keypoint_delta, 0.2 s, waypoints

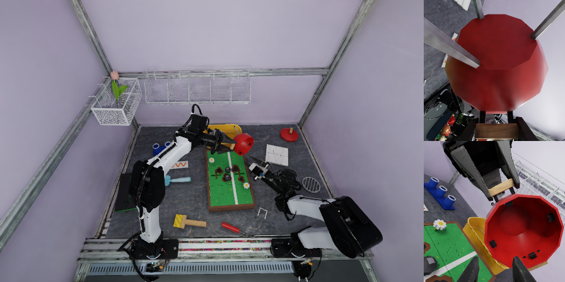R 165 673 443, -68 -8 73, 62 -61 50, 30. L 89 620 483, 96 27 -8, 28 -89 35, 36. Camera 877, -1 77 64, 100 1 0

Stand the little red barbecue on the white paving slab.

R499496501502495500496501495 L502489503492526490513463517
